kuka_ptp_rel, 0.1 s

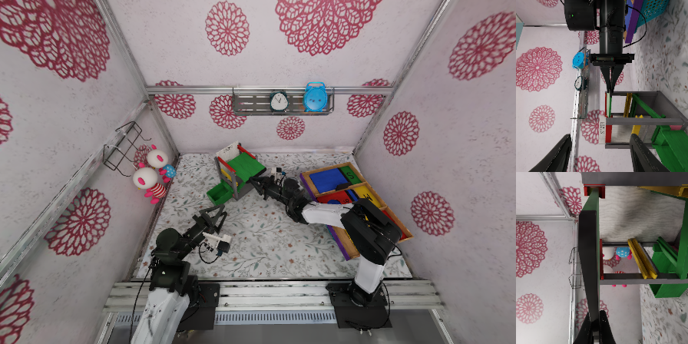R joints 40 110 58 52 -18 92, 383 84 215, 54 84 -1, 0 -1 -100, 6. L joints -4 23 12 12 38 88, 225 186 239, 74 -67 1, 1 0 -100, 60. Camera -61 61 800, 64 0 -77, -1 -100 0

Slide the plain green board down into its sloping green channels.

R: PTP_REL {A1 -0.07, A2 -1.52, A3 -2.00, A4 0.29, A5 -0.10, A6 0.12}
R: GRIP(0.0)
L: GRIP(59.6)
